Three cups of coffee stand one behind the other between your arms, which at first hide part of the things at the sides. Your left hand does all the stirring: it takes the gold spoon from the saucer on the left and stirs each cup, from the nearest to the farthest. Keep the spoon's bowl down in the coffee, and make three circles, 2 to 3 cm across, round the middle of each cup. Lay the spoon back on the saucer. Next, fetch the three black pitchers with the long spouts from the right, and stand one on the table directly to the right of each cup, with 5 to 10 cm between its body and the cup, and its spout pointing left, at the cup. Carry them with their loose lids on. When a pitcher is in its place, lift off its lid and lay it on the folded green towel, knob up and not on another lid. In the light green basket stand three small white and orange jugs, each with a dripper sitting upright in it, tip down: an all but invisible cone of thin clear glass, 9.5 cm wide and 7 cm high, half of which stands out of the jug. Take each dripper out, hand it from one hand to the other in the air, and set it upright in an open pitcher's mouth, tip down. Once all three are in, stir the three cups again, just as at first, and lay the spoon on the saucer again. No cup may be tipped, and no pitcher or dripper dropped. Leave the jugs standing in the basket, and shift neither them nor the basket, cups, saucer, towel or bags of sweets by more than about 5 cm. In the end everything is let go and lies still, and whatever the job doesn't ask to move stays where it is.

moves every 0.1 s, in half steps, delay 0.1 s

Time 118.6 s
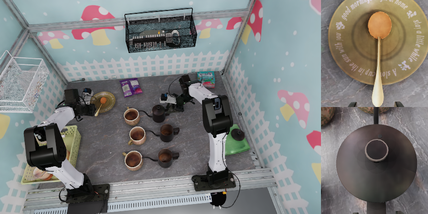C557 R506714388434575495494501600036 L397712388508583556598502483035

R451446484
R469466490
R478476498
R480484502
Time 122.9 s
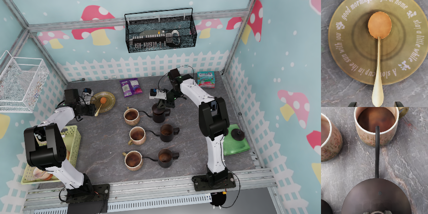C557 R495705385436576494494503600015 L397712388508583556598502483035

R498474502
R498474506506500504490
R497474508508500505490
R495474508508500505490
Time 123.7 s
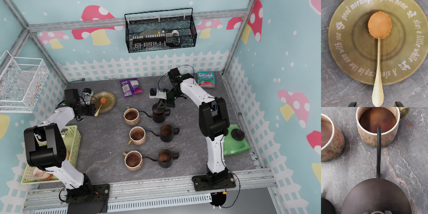C557 R495704385436576494494503600015 L397712388508583556598502483035

R498486502
R500494502
hold
R500504500
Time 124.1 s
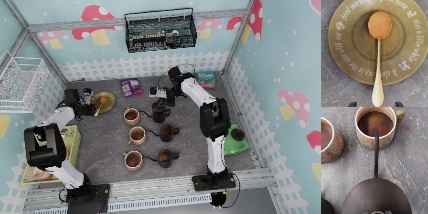C557 R495701385435576496494500600015 L397712388508583556598502483035

R500504500
R500504500
R500504500
R500504500
R500504500
R500504498
R500504500
R515496491498504500490
R529488484498510500490
R554490472498518500490
R573492463500526500490
R581496468500530500490
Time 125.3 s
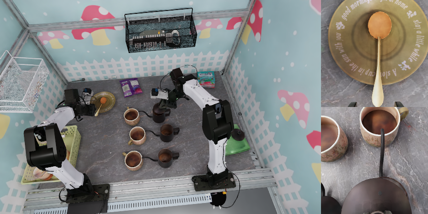C557 R500700380435576498499502600015 L397712388508583556598502483035

R582502472502530500490
R580510474502530500490
R582516470500532498490
R561514483500524498490
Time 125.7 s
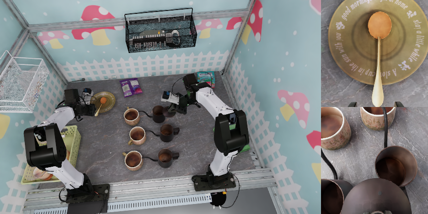C557 R511699374434575507513502599015 L397712388508583556598502483035

R559512482502524496490
R568516479502526496490
R583520466498530496490
R564514477498524496490
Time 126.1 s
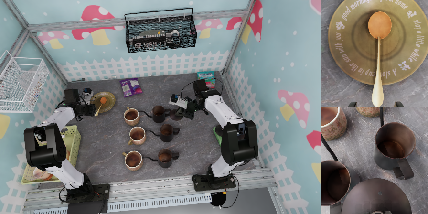C557 R521700370435575516525502597015 L397712388508583556598502483035

R564514479500524496490 L497496488500492496500
R566522471498524496490 L494492477501482492500
R581526460496530496490 L491488465501476488500
R564520471498524496490 L490482473503478490500
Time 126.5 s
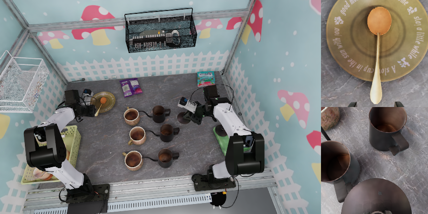C557 R533701365439574526540501592015 L398713385508583554599499487035

R563520469496522496490 L484474475505474490500
R567526463494524498490 L482476471505470488500
R578530454494528498490 L481480460503464486500
R559524462496520498490 L482482471503470488500
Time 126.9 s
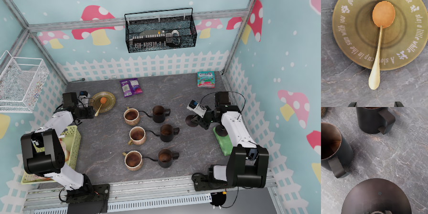C557 R542702361443574534551500586015 L397711382507583556600494496035

R553522462496518498490 L482480473505470488500
R557526458494518500490 L480484466503468488500
R572530449494524500490 L479484456501464486500
R553524458494516500490 L482482469503470490500
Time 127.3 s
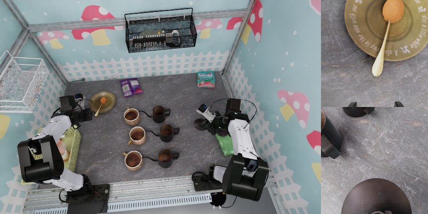C557 R555704356451575544566499575015 L396709376504582558599487511035

R545524455496514502490 L482484469503470490500
R548526453496516504490 L483490463501468488500
R562530445496522504490 L481490454499464486500
R541524457496514504490 L483488465499470488500
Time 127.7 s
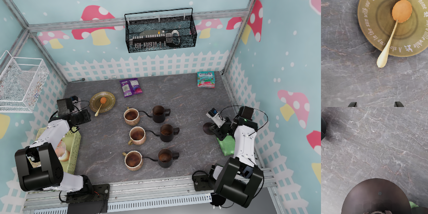C557 R566706350458576550576498565015 L394707372501581559595481524035

R537522457496512504490 L483488465499470488500
R540524453496514506490 L483492459499468488500
R556528444496522506490 L482492448497464486500
R536524455496514506490 L485492459499470490500
